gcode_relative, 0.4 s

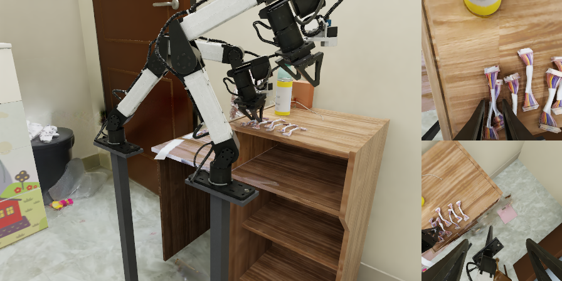R 135 -416 394, 37 -31 -88, -64 -77 0, 94. L 293 -183 208, 38 -15 -91, -18 -98 9, 29. Camera -644 -741 523, 73 59 -35, 63 -77 0

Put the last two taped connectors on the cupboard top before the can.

T2 G91 G1 X-9.5 Y8.2 Z23.3 A0.2 B0.0 C0.5 S29.2
